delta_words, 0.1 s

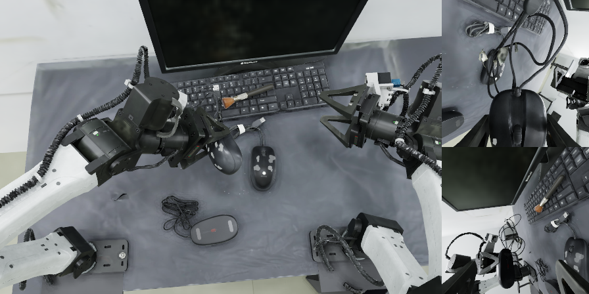R 211 625 284, -82 31 49, 27 95 -17, 83. L -11 632 220, 73 65 19, 56 -74 36, 58. Camera 821, 0 95 31, 100 0 0

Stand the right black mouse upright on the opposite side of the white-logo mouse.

R right 4 down 9 near 3 tipnear 1 cw 1 tipright 2 open 1 L left 25 down 30 near 7 tipnear 8 ccw 6 tipleft 15 close 10
